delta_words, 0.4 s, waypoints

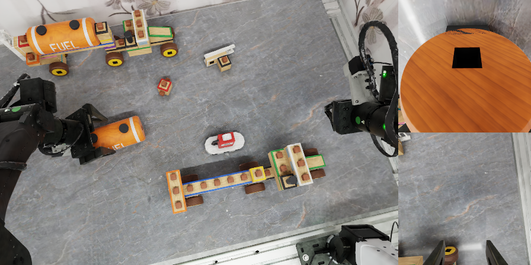R 319 603 223, -7 87 49, 99 0 15, 49. L -237 700 184, 48 86 16, -31 0 95, 87. Camera 759, 0 96 27, 100 0 0

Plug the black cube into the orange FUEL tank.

R right 0 open 1 L left 5 up 15 tipaway 1 open 1
